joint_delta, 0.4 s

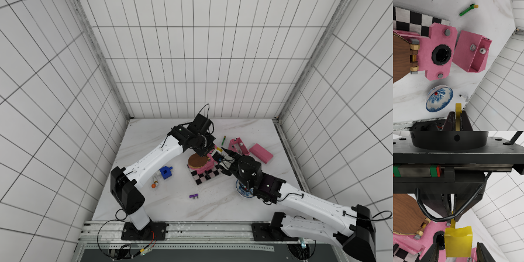R joints 54 61 44 -1 23 -32, 266 -50 269, 83 48 -28, 54 -58 61, 41. L joints -42 97 98 -54 9 -87, 311 -13 255, 33 -52 -79, 54 -57 61, 6. Camera -119 57 882, 64 1 -76, 0 -100 0

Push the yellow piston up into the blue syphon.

R494501502506487498501 L500500500500500500494
